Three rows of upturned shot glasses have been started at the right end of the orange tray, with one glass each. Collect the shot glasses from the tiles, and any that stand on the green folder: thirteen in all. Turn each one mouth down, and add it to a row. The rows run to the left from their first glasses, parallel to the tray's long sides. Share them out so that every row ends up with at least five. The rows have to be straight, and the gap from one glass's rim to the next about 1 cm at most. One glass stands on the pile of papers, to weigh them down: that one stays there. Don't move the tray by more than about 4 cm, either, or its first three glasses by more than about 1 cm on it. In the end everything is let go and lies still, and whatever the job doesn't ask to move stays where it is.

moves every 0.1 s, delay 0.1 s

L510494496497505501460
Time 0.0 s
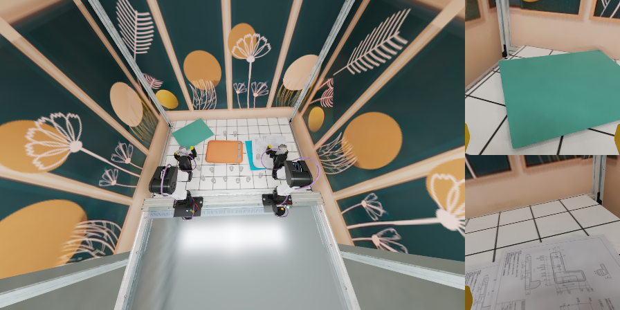C561 R579709381516513598598512483093 L406707378468513594595497532093

L520489492494509502460
L533486487491514503477
L543490484488517504500
L537503487486515505500
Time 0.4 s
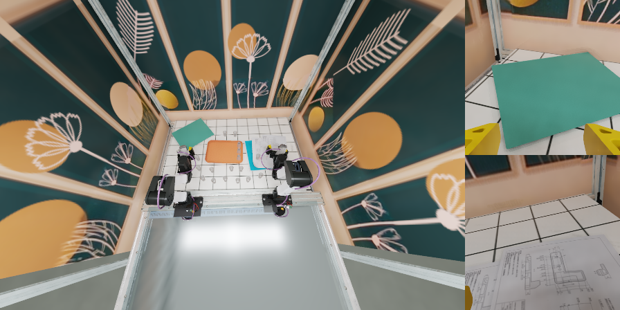C561 R579709381516513598598512483093 L412701376474513596597498526053

L537510487483515506500
L538507487483516506500
L536500489487515505500
L537496487489515505500
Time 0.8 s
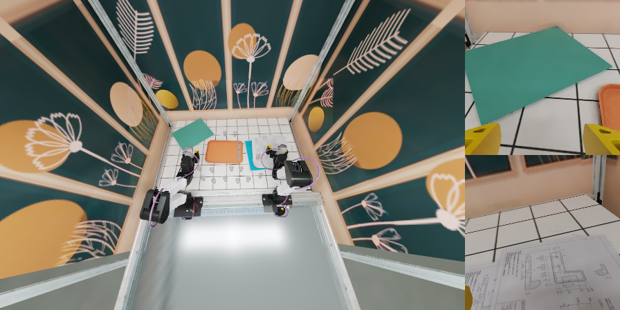C561 R579709381516513598598512483093 L423703371489526596599504511052

L539499485487516506500
L535499487489514505500
L535495486490514505500
L537496485489515505500
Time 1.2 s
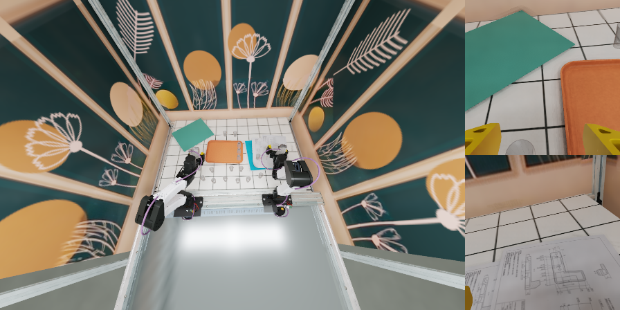C561 R579709381516513598598512483093 L435703367502537593600508495052

L533494486491514504500
L534493485491514504500
L537494484490515504500
L535494485491514503500
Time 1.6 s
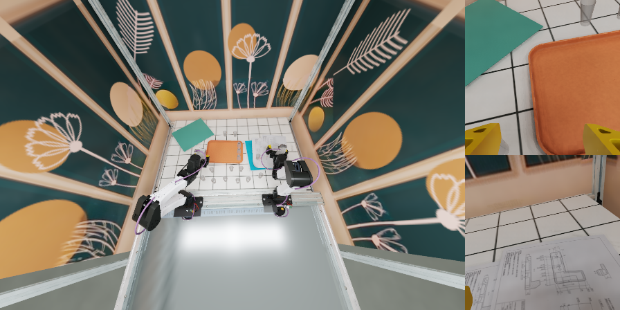C561 R579709381516513598598512483093 L445704363513547587597511479052

L536495485491514502500
L537501484489514503500
L534501485490513503500
L536499485489514502500
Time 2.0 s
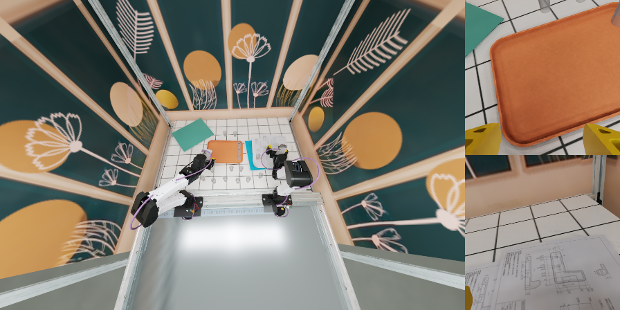C561 R579709381516513598598512483093 L457704358524556579592513463052

L538499484489514502500
L535498486490513501500
L538501485489514501500
L538502484488514501500
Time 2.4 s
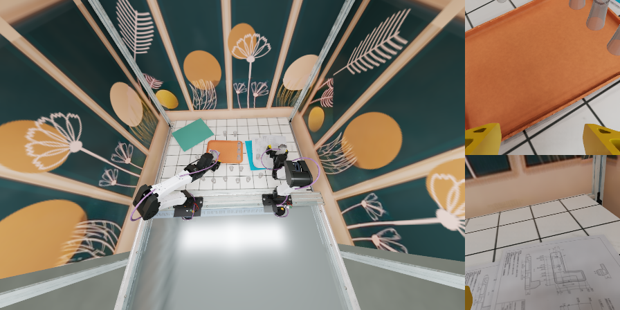C561 R579709381516513598598512483093 L468705354532565569585512449052

L536501486489513501500
L535502486490513501500
L531503487491512501500
L530504488491511501500
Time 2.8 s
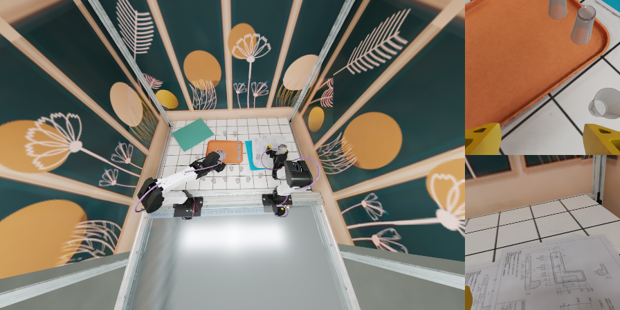C561 R579709381516513598598512483093 L478708351538572558578509438052

L526503489492510500500
L518499492495508500500
L515500494496507499500
L514500496496507500500
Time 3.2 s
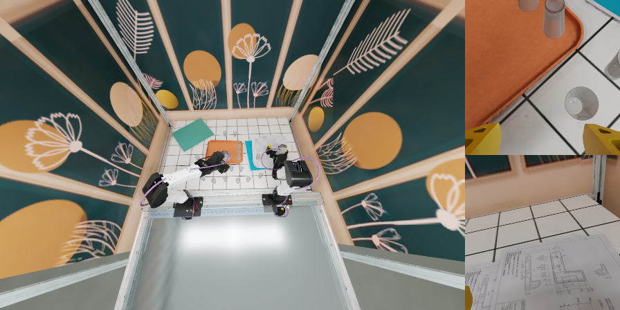C561 R579709381516513598598512483093 L484711349541577550573505432052

L515501497496507500500
L515500497497507500500
L514500497497507500500
L514500497498507500500
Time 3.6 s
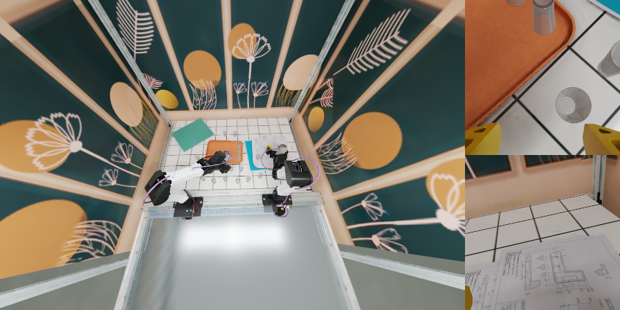C561 R579709381516513598598512483093 L486713348542579545571503429052

L514500498498507500500
L512497498498506499500
L511494499499506498500
L509492499500505498500
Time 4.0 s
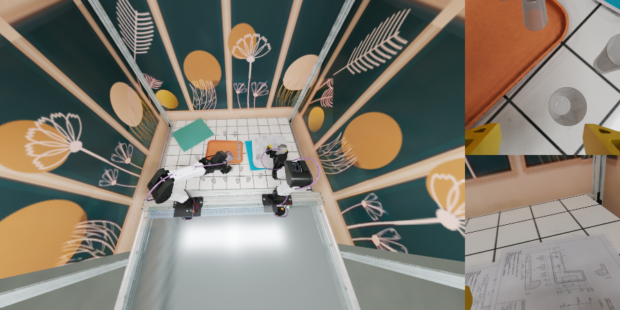C561 R579709381516513598598512483093 L487715348542581541568502427052

L508493499500504499500
L507493500501503499500
L507493500501503499500
L506495500
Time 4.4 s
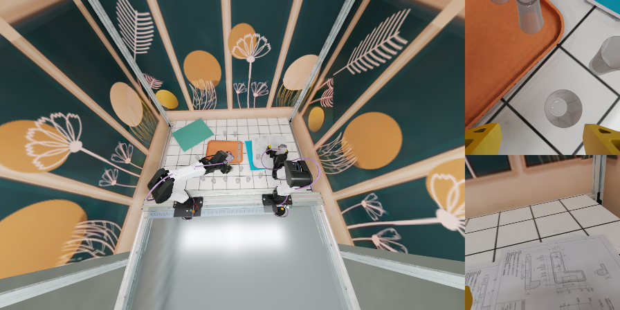C561 R579709381516513598598512483093 L488714348544580541567501426052

L504498499
L502500498
L500501498
hold
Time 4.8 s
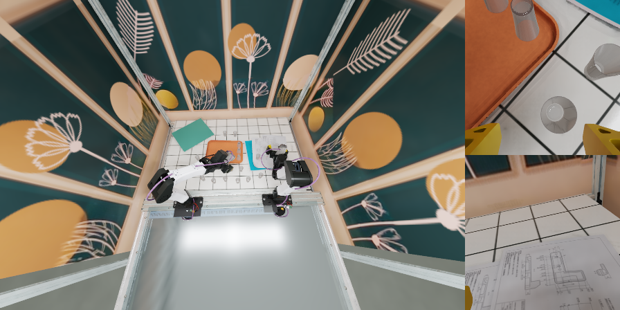C561 R579709381516513598598512483093 L490713348545580541566501425052

hold
hold
hold
L503504494498500502493
L507508487495500504493
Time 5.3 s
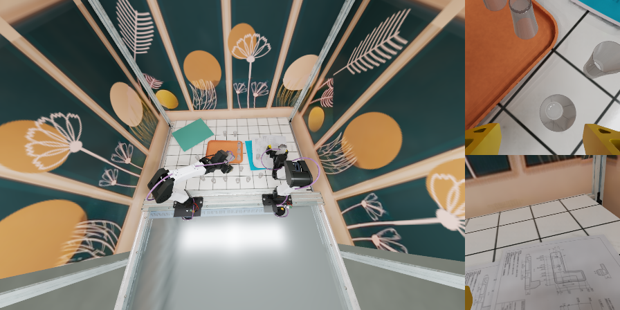C561 R579709381516513598598512483093 L490714347545580540565501424051

L509517491494500506500
L506523499493498507500
L501524505494496507500
L499521506495495506500
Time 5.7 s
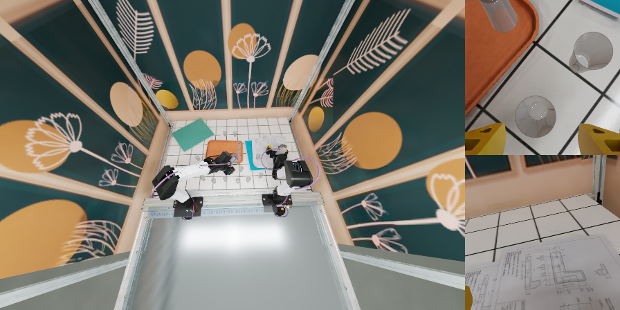C561 R579709381516513598598512483093 L494718345541585534562501422046

L499516506497495504500
L499513506498496503500
L499512506498496503500
L499507506499496502500
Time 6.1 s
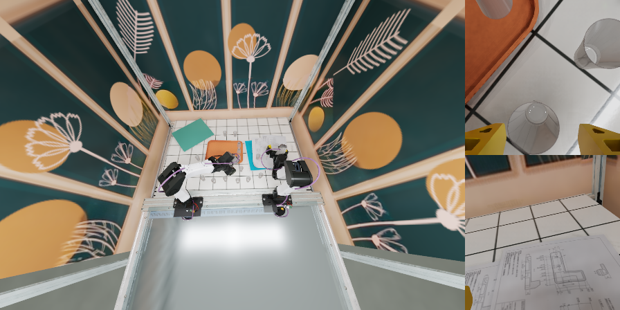C561 R579709381516513598598512483093 L494724345537588530562500422046

L499506506499496502500
L498507506499496502500
L498510506499496503500
L497511505498496503500
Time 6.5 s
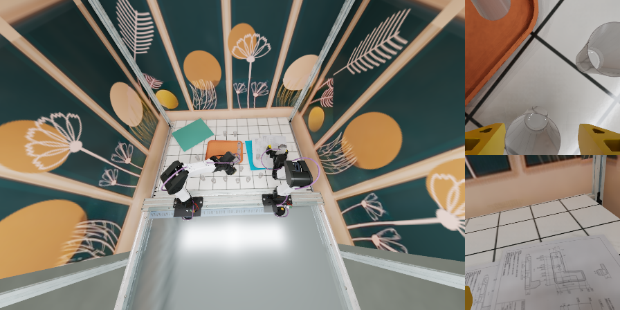C561 R579709381516513598598512483093 L495726346536589529562501422046

L496508505499496502500
L496504504500496501500
L496502504500496501500
L496502504500496501500
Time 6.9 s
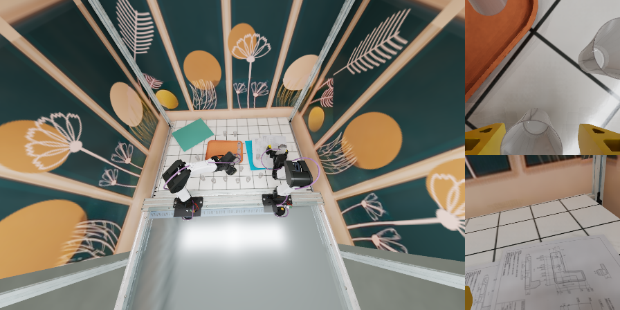C561 R579709381516513598598512483093 L496727346535590528563500422046

L496502504500496501500
L496502504500496501500
L496503503500496501500
L497502502
L497502502
L497501502
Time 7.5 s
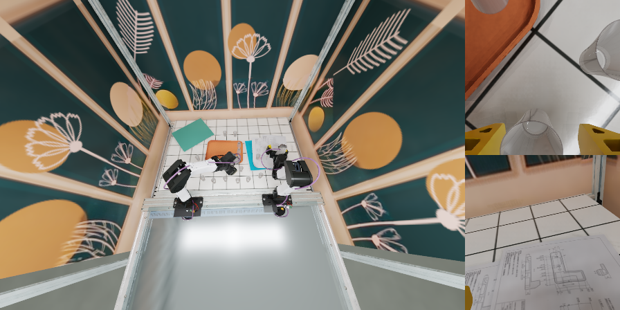C561 R579709381516513598598512483093 L496728346534590528564500423046

L498501501
L498501501
hold
hold
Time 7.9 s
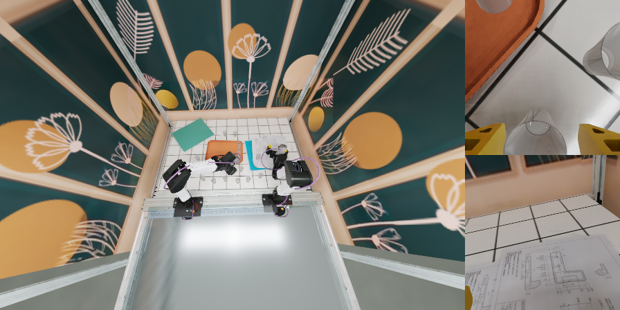C561 R579709381516513598598512483093 L495728347533590529565500424046

hold
R500500500500500500477 L499501500500501500472
R500500500500500500477 L499501499500501500472
R500500500500500500488 L499501499500501500484
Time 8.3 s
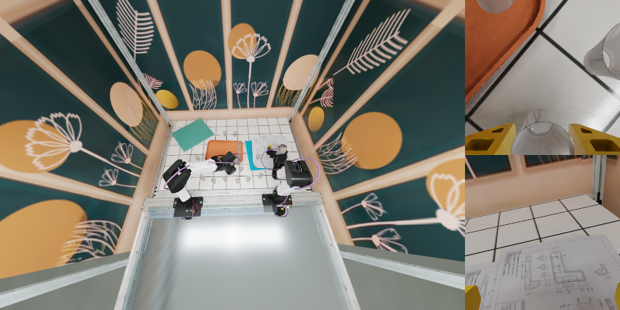C561 R579709381516513598598512483077 L495728347533590529565501424032

L499501500499500500487
L499501500499500500487
L500501499499500500487
R489496497499495503500 L500487499502500497490
R479491494499490507500 L500472500505500493490
R466485490498484511500 L500464500503499486490
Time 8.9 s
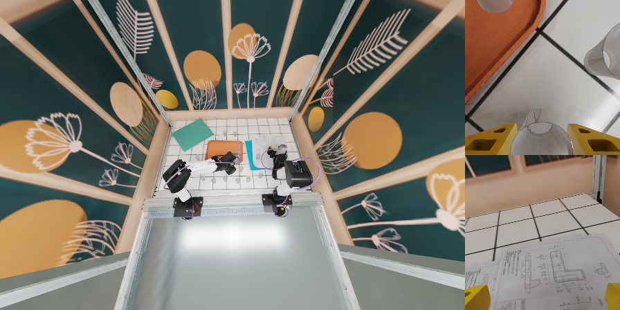C561 R579709381516513598598512483071 L495728347533590529565501424031

R457485487497480515500 L499457500501498478490
R464497489494483512500 L500466500500498480490
R463504489491482513500 L505468499498499477490
R460504488490481514500 L510467498497499474490
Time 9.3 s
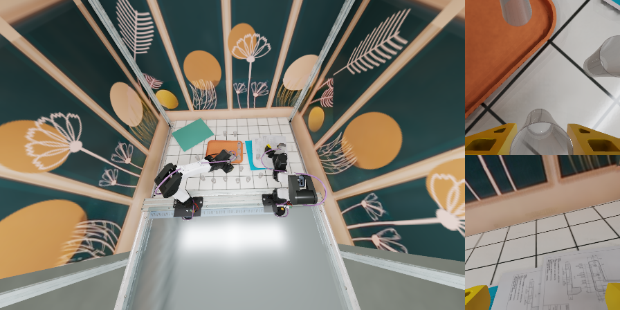C561 R569700378499510599598522499071 L492720348542585532568494427031

R465500490493484512500 L510469498498500476490
R463492489495482513500 L509462500499499473490
R460490489495481515500 L510458501499500471490
R466488492496484512500 L509463500499500475490
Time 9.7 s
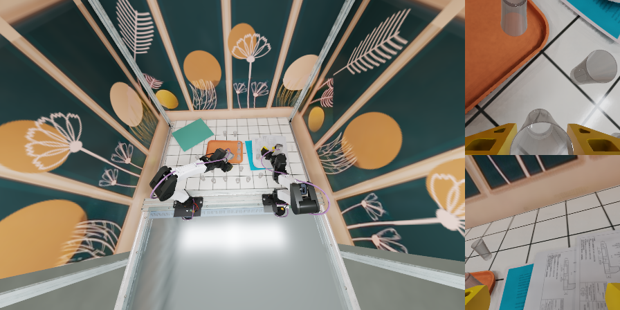C561 R559701374482516597594533512071 L491716348554578530568480430031

R462482492497482514500 L508460501500500473490
R461478492497481515500 L508458499500501470490
R466479493498484513500 L506463499500501474490
R463476491499483513500 L506458500501501472490
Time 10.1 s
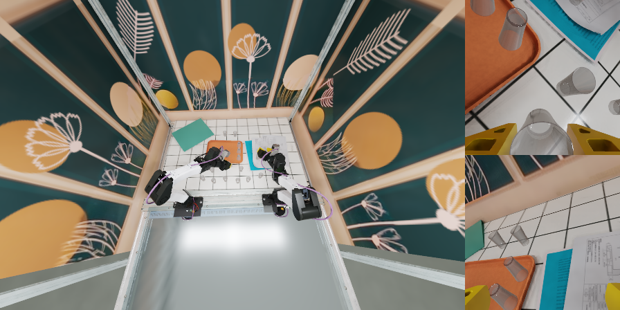C561 R550698371465516592586545525071 L490711349567568530567464435031

R460475489499481514500 L506454501501501470490
R466477491499484512500 L505460499502502474490
R465473491500483514500 L503456500502502473490
R462470489500482515500 L503453500502502471490
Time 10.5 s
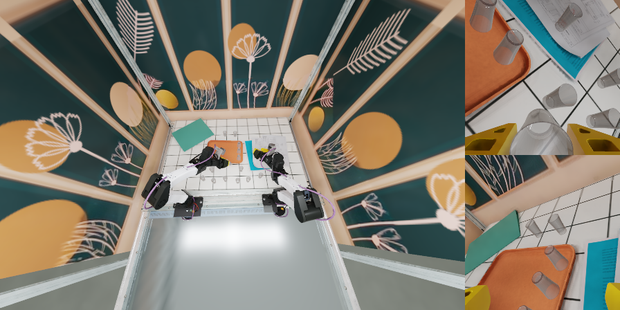C561 R540695368450514585576554536071 L488705350577556531561450439031

R467472491501484513500 L502458499502502475490
R464469491501483514500 L501456499503502473490
R461467491501482516500 L500453499503502471490
R466468493503484514500 L499458498504502475490
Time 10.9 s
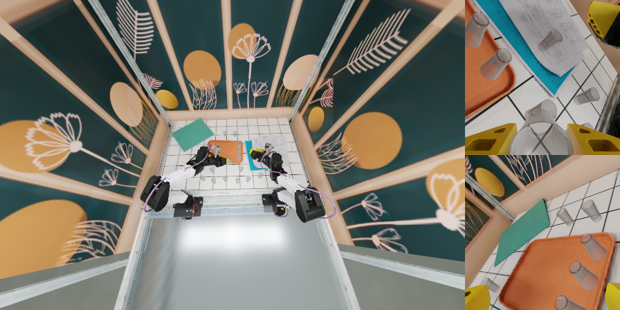C561 R531692365437512576564564543071 L486700352585542533553436444031

R465465491504483515500 L497454498505502474490
R463462490504482517500 L497449498505502471490
R467463491505484515500 L497455497506503475490
R465461490505483516500 L496453498506503474490
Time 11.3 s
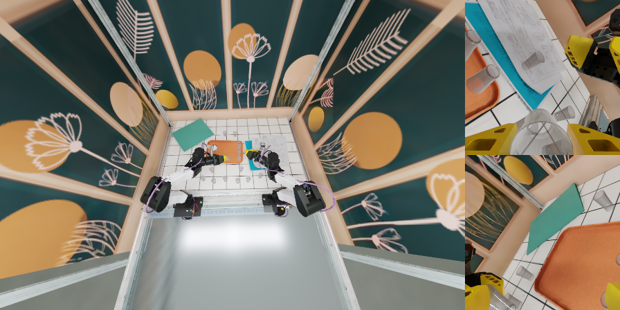C561 R522690362426507567551572548071 L484696353589528536544426449031

R464459489505483517500 L495452498506502473490
R468463491505485515500 L495461497505502478490
R470464491505485515500 L496464497504502479490
R474465492506487515500 L497463497505502480490
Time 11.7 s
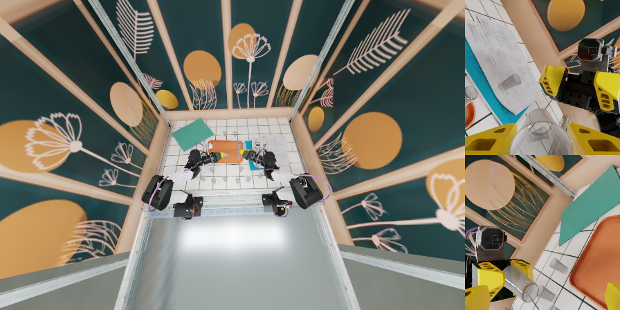C561 R511685359416498554532579553071 L482688356592508539528417452031

R473466491505486514500 L497466497505502480490
R476467491506488513500 L496469496505502482490
R480468492506489512500 L499471495505502485490
R483472494506491510500 L501473494506501487490
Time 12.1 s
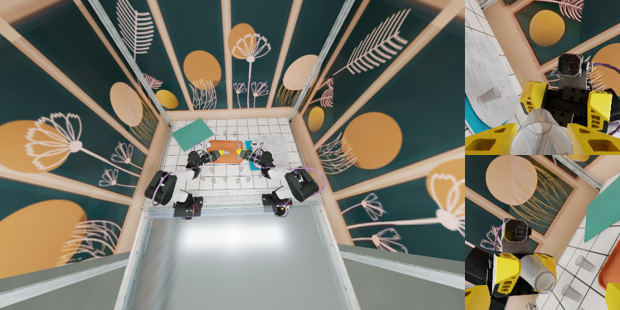C561 R505681357411490545519582555071 L481684357591495540516412454031

R486476495505492509500 L503477493506501488490
R487478495505493508500 L504481493506501490490
R487479495504493508500 L504483494505500490490
R487480495504493507500 L505482493505500490490
